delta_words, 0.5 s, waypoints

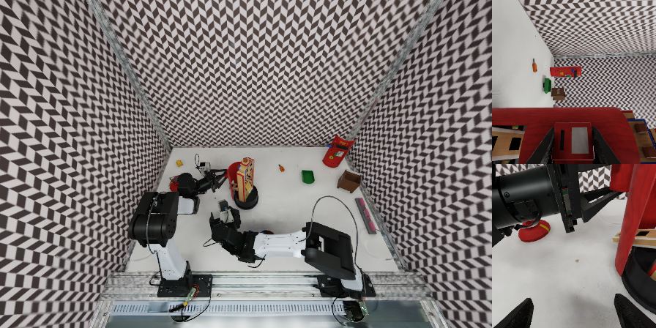R -112 695 297, -41 36 84, 91 12 39, 79. L -99 635 456, 85 -2 52, 0 -100 -3, 33. Camera 797, -1 78 63, 100 1 0

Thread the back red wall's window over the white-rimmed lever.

R right 0 open 1 L right 5 up 29 near 3 tipnear 1 close 33
